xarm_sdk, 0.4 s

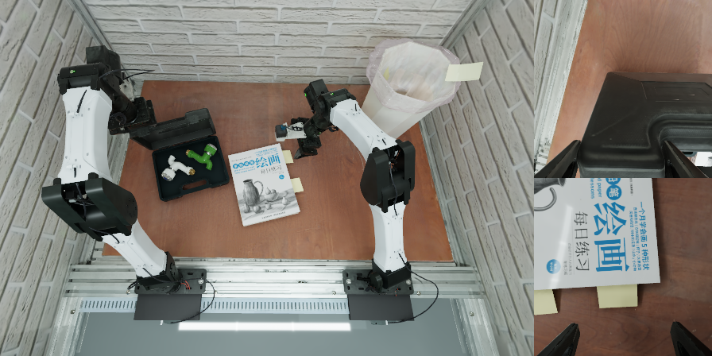R 425 -68 76, -5 43 -90, 98 19 3, 77. L 404 387 219, 23 8 -97, 31 -95 0, 73. Camera -12 37 844, 38 -1 -92, 0 -100 2
right.set_servo_cartesian([425.2, -67.9, 75.9, 177.9, -25.9, 102.0])
right.set_gripper_position(737)
left.set_servo_cartesian([404.5, 386.7, 219.4, -179.9, -14.2, 17.8])
left.set_gripper_position(694)

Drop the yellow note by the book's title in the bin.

right.set_servo_cartesian([423.3, -80.2, 73.9, 180.8, -25.7, 103.3])
right.set_gripper_position(740)
left.set_servo_cartesian([404.4, 386.7, 219.5, -180.0, -14.3, 17.7])
left.set_gripper_position(672)
